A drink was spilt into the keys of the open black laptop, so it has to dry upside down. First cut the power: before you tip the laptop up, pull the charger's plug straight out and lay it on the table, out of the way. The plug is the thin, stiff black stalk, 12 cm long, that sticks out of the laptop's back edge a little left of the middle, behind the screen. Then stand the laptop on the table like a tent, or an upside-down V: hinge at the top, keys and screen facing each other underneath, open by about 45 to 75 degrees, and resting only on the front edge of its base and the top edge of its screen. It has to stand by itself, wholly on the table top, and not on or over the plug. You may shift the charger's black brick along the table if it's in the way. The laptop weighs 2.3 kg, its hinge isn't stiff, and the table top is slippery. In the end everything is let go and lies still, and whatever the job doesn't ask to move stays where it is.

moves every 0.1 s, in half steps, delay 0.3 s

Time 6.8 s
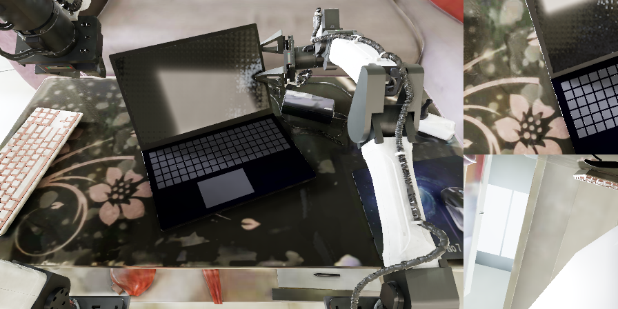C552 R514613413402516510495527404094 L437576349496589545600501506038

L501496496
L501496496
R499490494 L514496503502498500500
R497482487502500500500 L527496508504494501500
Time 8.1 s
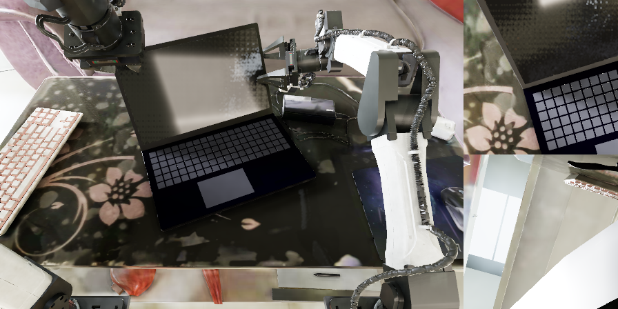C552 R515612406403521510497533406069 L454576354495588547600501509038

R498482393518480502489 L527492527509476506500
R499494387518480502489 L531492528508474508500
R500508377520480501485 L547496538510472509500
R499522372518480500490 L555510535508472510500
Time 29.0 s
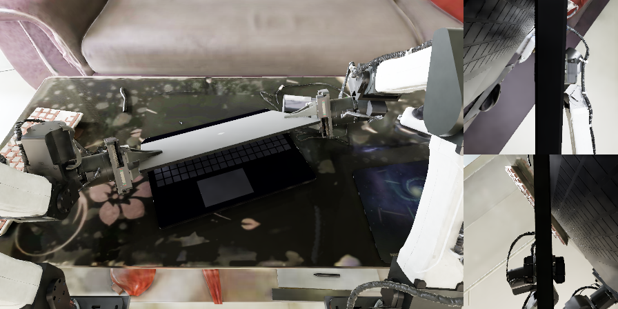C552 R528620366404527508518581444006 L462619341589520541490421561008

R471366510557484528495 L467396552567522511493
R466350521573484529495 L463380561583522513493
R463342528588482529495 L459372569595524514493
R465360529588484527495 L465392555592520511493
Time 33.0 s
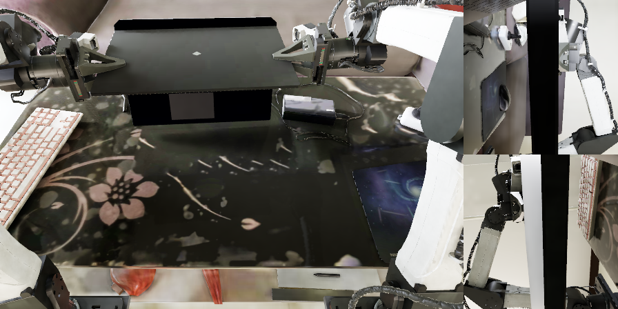C552 R518585372400510502510599497009 L448584367596510525509401504008

R500488498499498506492 L504498493495502495493
R499488498499498506492 L504498493495502495493
R498488500501498506492 L504498493495502495493
R498488500501498506492 L505498495497502495493
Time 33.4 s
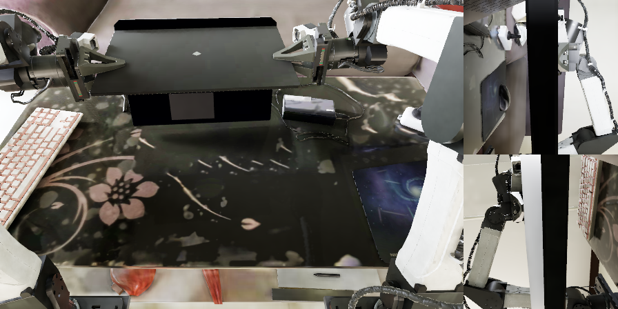C552 R518585372400510502510599496009 L448584367596510524509401505008

R500488500503498507492 L505496495497502495493
R500488500503498507492 L505496495497502495493
R500492500515496506492 L505502495509502498493
R500496500525496506492 L505506495520504501493
R500508502542494506492 L504516499536506504493
R498518508554494504492 L503526505547506509493
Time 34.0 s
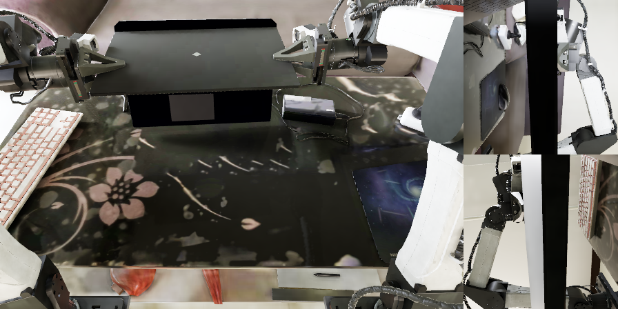C552 R518585372400510501510599495009 L448585366596510524509401505008

R497536512563492504492 L504542511557506511492
R498554516565492503492 L502560519558506514492
R498584516565494503492 L501586521560504516493
R498610516565494503492 L500608525561504520493
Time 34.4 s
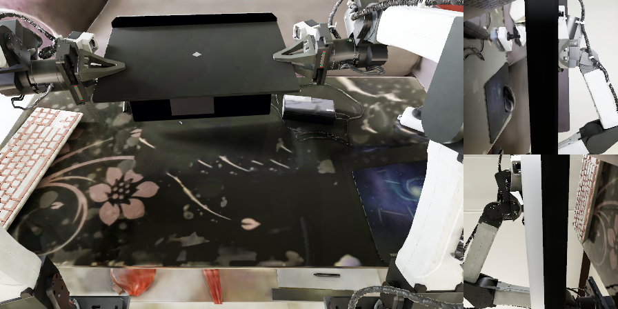C552 R518585372400509501509599511009 L448585365597507524510401490008

R498634508561494502492 L501630523557502521493
R500646502558496499492 L500642518552500522493
R498630500549496499492 L498624518545500521493
R497622485548498497492 L499616506544498523493
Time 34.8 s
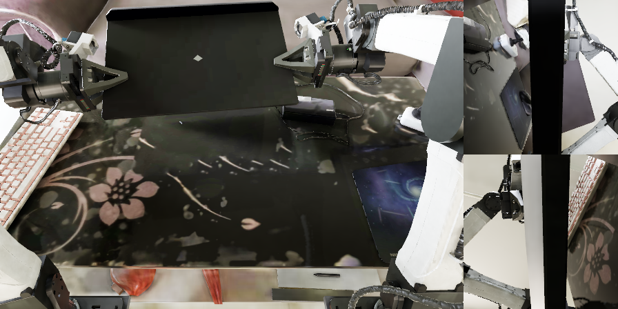C552 R519591372400507502507593536009 L449592364597503523511407466008

R498616473552498496492 L499610496548498523493
R497610467552498496492 L498606489548498523493
R497616460547498492492 L500612484542496522493
R496620456539500491492 L498616481534496520493
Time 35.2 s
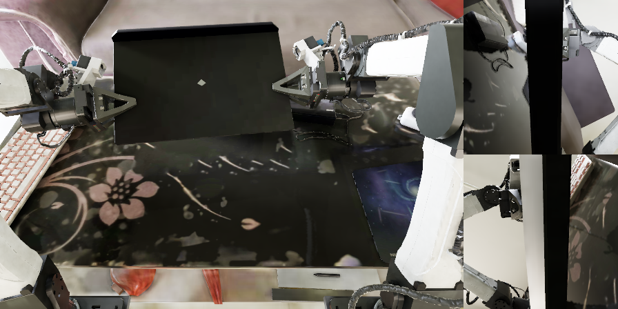C552 R520604369400505502505586550009 L450605360597503523514413452008

R494608462529500488492 L496604491525494518493
R494608464525502487492 L496604493520494519493
R494608466520502486492 L495604495516494518493
R493610468518502486492 L495604495514494520493
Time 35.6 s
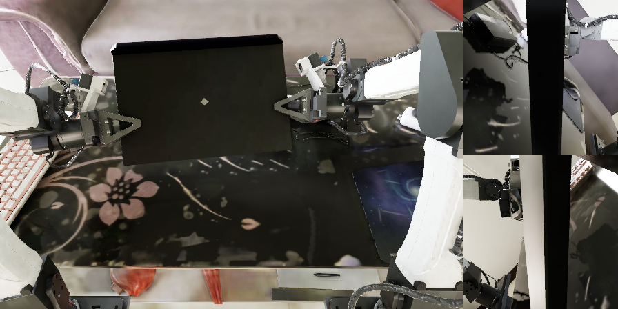C552 R521612364400502502502574567009 L451613355597501523517426435008

R493606470514502485492 L494600499510494519493
R492604472511502486492 L496594499508494518493
R493604470509502486492 L496592499506494518492
R493602470506502485492 L496590499504494517492
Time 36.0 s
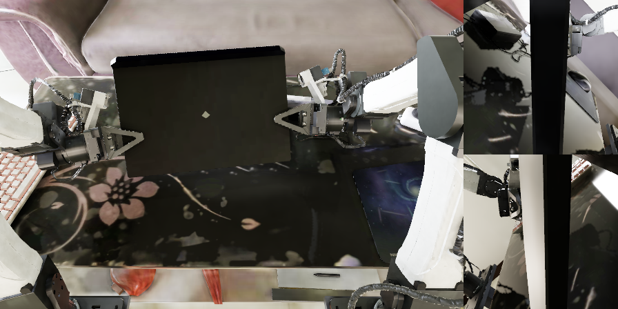C552 R521617361400501502503567574009 L451618352597501524518431429008

R492598472503502486492 L496586499500494516492
R491596469499502485492 L496584499498494516492
R491598467497502485492 L495584497496492516492
R492598465497502487492 L495584495494492515492
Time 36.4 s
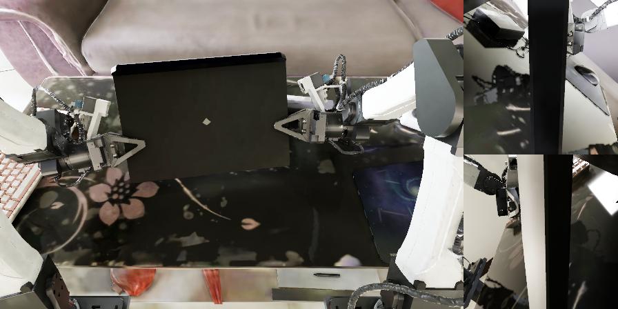C552 R521620360400502503503561579009 L451622351597501524519438424008

R491594467495502487491 L495580497492492515492
R490588471491502486491 L494574501489492514492
R490584473489502487491 L493568503487492513492
R490582473487502487491 L493568504485492513492
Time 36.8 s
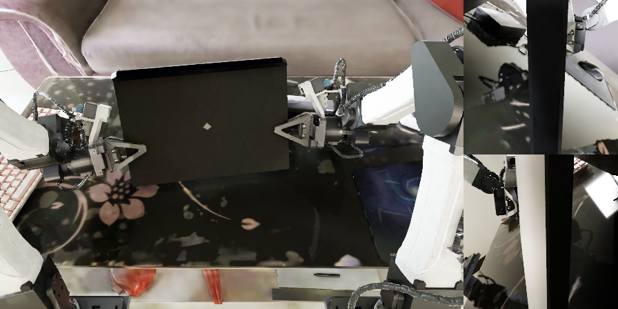C552 R521623359400502503504557582010 L452624349597501524520442421008

R490582473487502487491 L493568504485492513492
R490582473487502487491 L493568504485492513492
R490580473487502487491 L493564504485492513492
R489576475484502488491 L495560505483492512492
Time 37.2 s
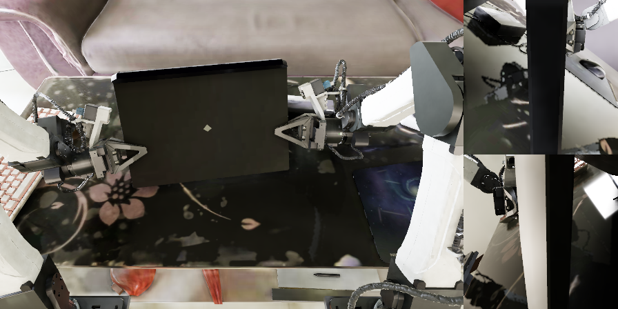C552 R521623359400502503504556583010 L452625349597501524520443421008

R489574475482502488491 L495558505481492512492
R489574475482502488491 L495558505481492512492
R489572477480502487491 L492556506479492510492
R489572477480502487491 L494554507479492512492
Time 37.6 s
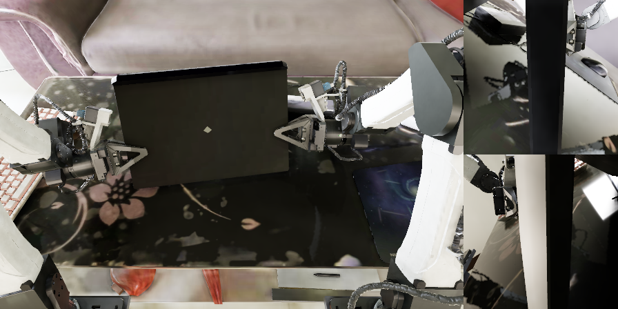C552 R521624359400502503504554584010 L452626349597501524521444419008

R491572475480502487491 L495554505479492512492
R491570477480502487491 L495552505479492512492
R491570477480502487491 L495552505479492512492
R491576477480502487491 L495560505479492512492
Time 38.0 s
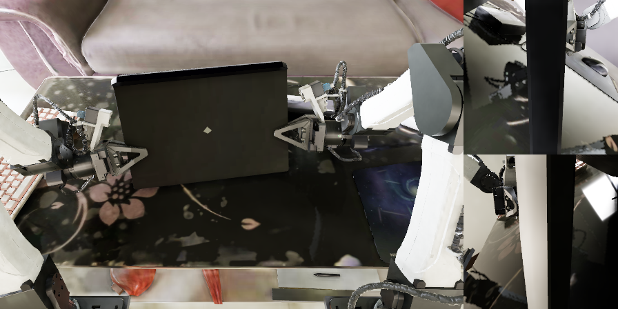C552 R521624359400502503504553585010 L452626349597501524521445419009

R491582475480502487491 L495564505479492512492
R491586477480502487491 L495568505479492512492
R491590477478502487491 L495570505479492512492
R491590477476504486491 L495570505479492512492
R491590477477504484491 L495570505479492512492
R492574480477504484540 L495558503479492512540
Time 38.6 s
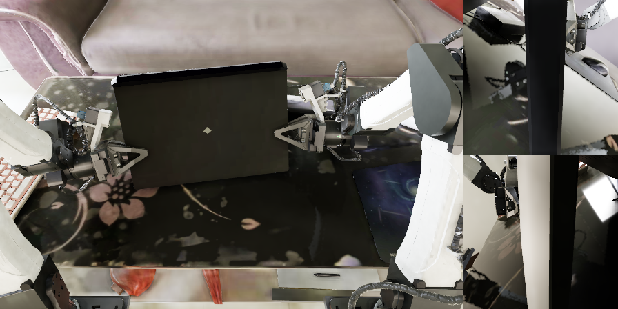C552 R521624359400501503503552585010 L452626349597501524521445419009

R495560485475504484540 L498546501479492512540
R499542487479506485531 L501534494477492511531
R508522492477510484505 L504522484467492509505
R520514492466514486500 L492516482455488506500
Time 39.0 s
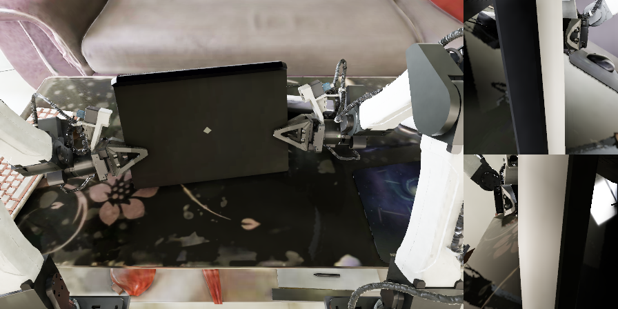C552 R520624359400502502502542591047 L451626351597501525523460411046

R532510495456518486500 L480524479442482501500
R552520504448526484500 L455536483426470499500
R571530510441534482500 L433540489417460497500
R590528519437540481500 L411528494415452497500
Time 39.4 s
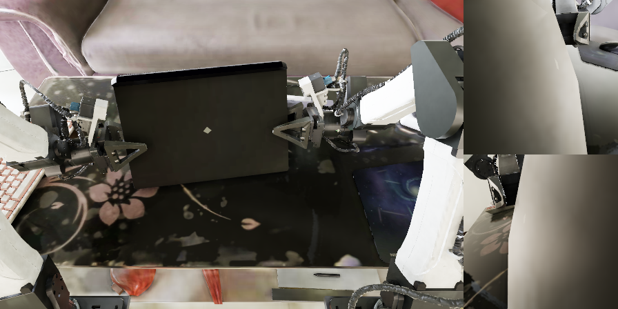C552 R520617361400503503503526596051 L452618352597501524524483405050

R595526524435544481500 L406526499413450496500
R584524528433540478500 L417528503409454495500
R569528528429538477500 L427530514409456495500
R543552516427532479500 L454554506405466492500
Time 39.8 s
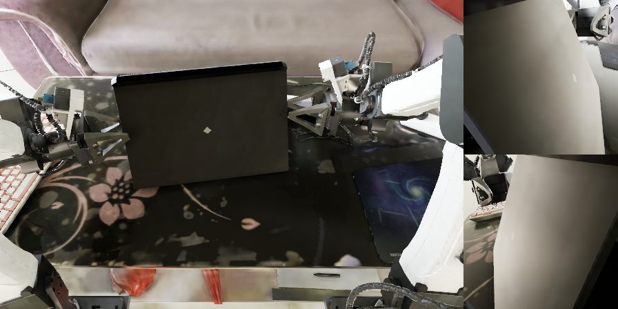C552 R532609366401503515515521597051 L440610354592502539539488409050

R527578500422526482500 L472578498404470490500
R516596491421524486500 L481594494403474486500
R516600493423522486500 L483598492405474486500
R518600494426522485500 L483596494409476487500
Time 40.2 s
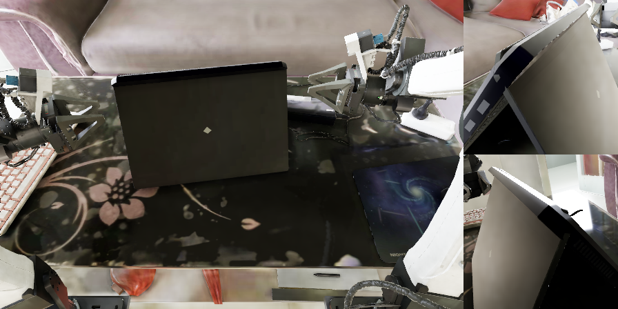C552 R538600370403504522522518596051 L433601356589503546546490412050

R516600493425522487500 L483596494409476487500
R516594493429520486500 L485592492412476488500
R512586493437518488500 L491582494419480487500
R509580490445514491500 L496568491430484490500
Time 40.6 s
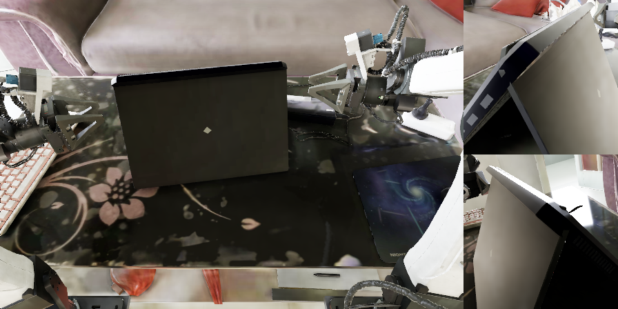C552 R539601370403507524524523594051 L432603356588505548548485414050

R505564489455510492500 L501556488441488490500
R503548488467508492500 L501542488453490491500
R500530490479506495500 L501528488464492494500
R499514494488502497500 L502518492475494494500
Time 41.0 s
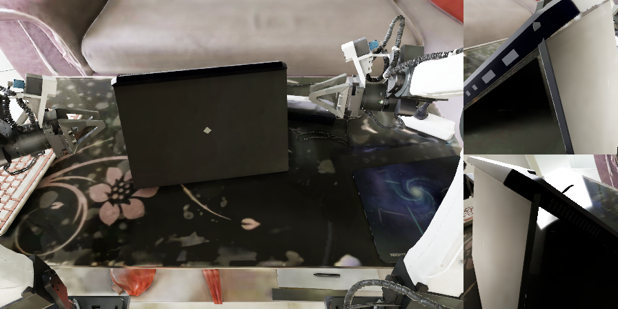C552 R540608371405514527530538587051 L430610357585513551552468421050

R499502496 L501508496486496497500
R500494500
R499490504 L500494500
R501490506508498500500 L500492500
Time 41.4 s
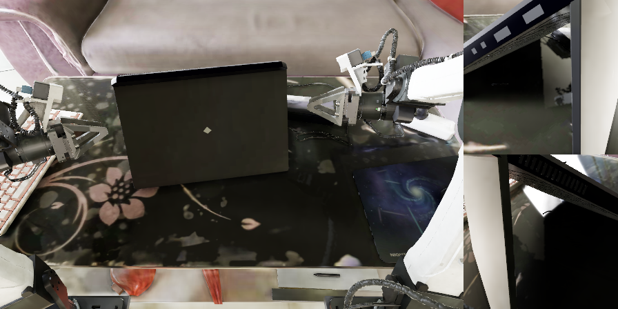C552 R540613369406520527533548581051 L430615356583519552554454430050

R501490506508498500500 L500492500506502501500
R501490506508500500500 L500492500506502501500
R501492504506500499500 L500492502
R499494504 L500492502506502501500
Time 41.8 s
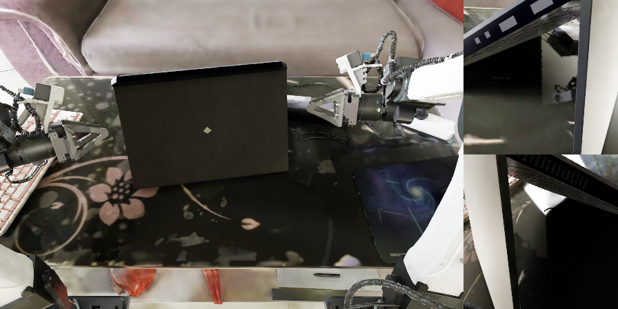C552 R540613369406520527533548581051 L430615355583520552554452431050

R500494502 L499490504506502501500
R500494502 L499490504506502501500
R500494502 L499490506
R500494502 L499490506
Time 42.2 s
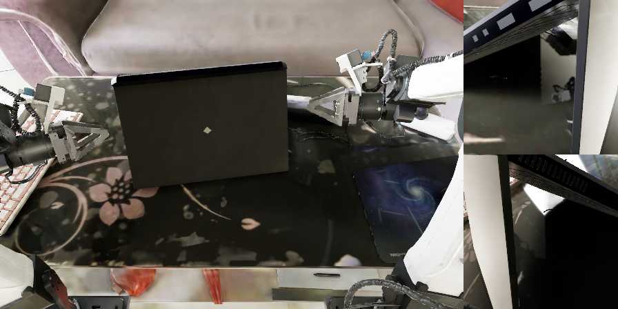C552 R540613369406520527533547581051 L431615355584520551554452431050

R500496500 L499492504
R498496500 L500496502
R499496498
R499496498
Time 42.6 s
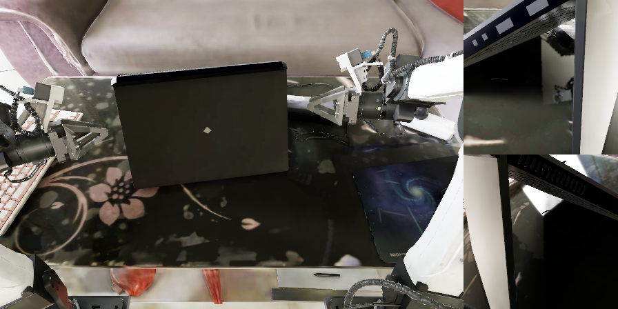C552 R540612369406520527534546582051 L430614356583520551554454430050

R499498496
R499498496
R499498498
R499498496
